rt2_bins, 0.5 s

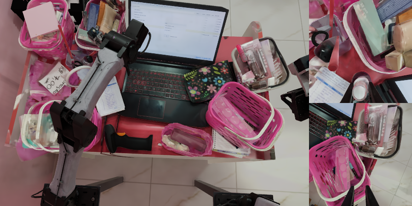R 327 -362 269, 44 21 -87, 41 -91 -1, 19. L 507 190 137, 38 51 -77, 82 -57 2, 24. Camera 125 -13 860, 28 4 -96, 4 -100 -3

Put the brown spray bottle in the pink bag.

0 128 128 128 128 128 128 203 120 109 181 122 108 112 207
